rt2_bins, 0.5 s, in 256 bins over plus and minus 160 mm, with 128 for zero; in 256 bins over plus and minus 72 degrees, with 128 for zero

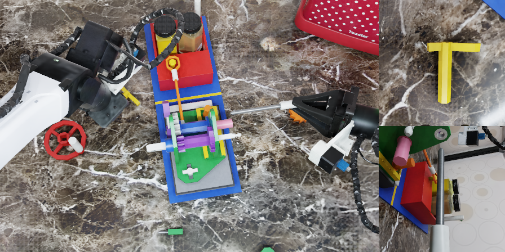R 318 -199 129, 34 93 -12, 25 4 97, 14. L 349 165 80, 30 -2 -95, -66 -73 -19, 23. Camera 1 -2 853, 36 1 -93, 0 -100 -1

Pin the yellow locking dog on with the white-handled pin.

0 128 128 128 129 128 128 255 142 127 98 127 127 127 193
